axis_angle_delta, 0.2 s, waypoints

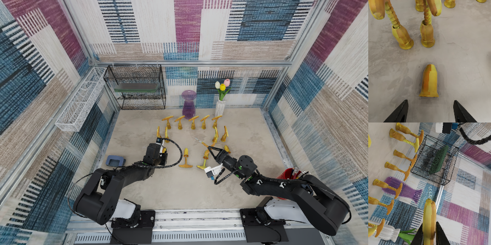R 274 -72 193, 71 71 -2, -28 31 91, 12. L 323 195 55, 70 -17 -70, -24 -97 0, 54. Camera -113 60 883, 63 0 -78, -1 -100 -1

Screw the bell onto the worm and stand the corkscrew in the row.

right position: 0.0 0.0 0.0; gripper: 0.0
left position: 1.5 -0.5 -0.5; rotation: -0.28 -0.59 -0.76 2.3; gripper: 5.4
